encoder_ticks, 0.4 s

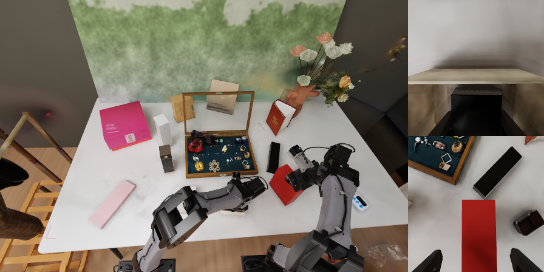R joints -35 75 69 -60 -21 -56, 281 -346 192, 51 9 -86, 39 -91 14, 77. L joints -61 117 82 -44 -13 -53, 243 -116 27, 30 -4 -95, -12 -99 0, 50. Camera -71 43 879, 63 -4 -78, -4 -100 2
1652,2904,2836,1362,1815,1414,77,1355,3377,2981,1551,1896,1448,50

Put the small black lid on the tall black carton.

1652,2904,2836,1362,1815,1414,77,1360,3253,2974,1548,1901,1455,47
